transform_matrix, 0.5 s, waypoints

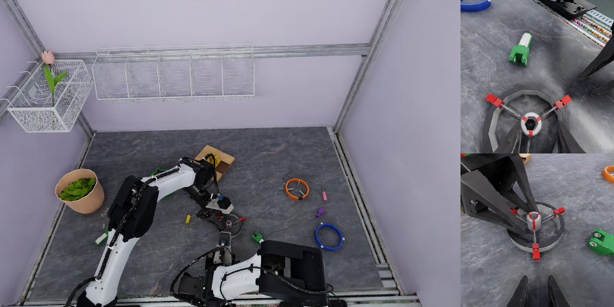R 186 -50 33, 85 -15 -51, -16 -99 2, 22. L 277 -46 33, -54 -62 -57, -79 61 7, 37. Camera -106 -60 888, 63 -1 -78, -2 -100 -1
right matrix: 0.507 -0.162 0.847 0.186 -0.069 -0.987 -0.147 -0.050 0.859 0.016 -0.511 0.033; gripper: 0.022
left matrix: -0.302 -0.788 -0.536 0.277 -0.487 0.611 -0.624 -0.046 0.819 0.073 -0.569 0.033; gripper: 0.037

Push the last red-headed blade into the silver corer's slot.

right matrix: 0.503 -0.156 0.850 0.186 -0.069 -0.988 -0.141 -0.050 0.862 0.012 -0.508 0.033
left matrix: -0.320 -0.793 -0.518 0.282 -0.426 0.609 -0.669 -0.055 0.846 0.006 -0.533 0.072; gripper: 0.038
